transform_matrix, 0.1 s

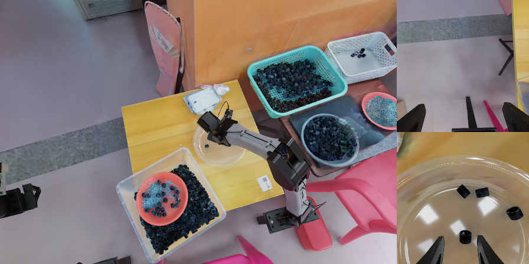R 394 -227 4, 32 -20 -93, -57 -82 -2, 41. L 275 445 272, 45 0 -89, -1 -100 0, 92. Camera 51 -28 966, 37 -10 -92, -26 -96 0
right matrix: 0.760 -0.566 0.320 0.394 -0.529 -0.824 -0.200 -0.227 0.377 -0.017 -0.926 0.004; gripper: 0.041
left matrix: 0.894 -0.011 0.449 0.275 -0.012 -1.000 -0.001 0.445 0.449 -0.005 -0.894 0.272; gripper: 0.092

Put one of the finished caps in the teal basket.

right matrix: 0.768 -0.565 0.301 0.387 -0.524 -0.825 -0.213 -0.231 0.368 0.006 -0.930 -0.008; gripper: 0.040
left matrix: 0.893 -0.011 0.449 0.275 -0.012 -1.000 -0.001 0.445 0.449 -0.005 -0.894 0.272
